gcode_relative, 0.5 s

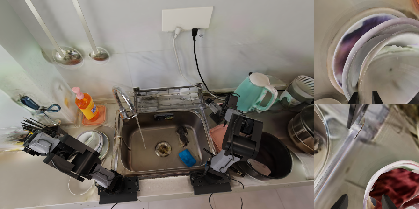R 341 -350 51, 53 -3 -85, 47 -82 32, 45. L 171 429 105, 27 -24 -93, 64 -68 36, 19. Camera -141 26 902, 57 -3 -82, -9 -100 -3

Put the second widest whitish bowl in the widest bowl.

T1 G91 G1 X0.6 Y-0.1 Z0.2 A0.0 B0.1 C-0.1 S45.7
T2 G91 G1 X-7.7 Y4.6 Z27.3 A-0.4 B0.0 C-0.3 S16.8
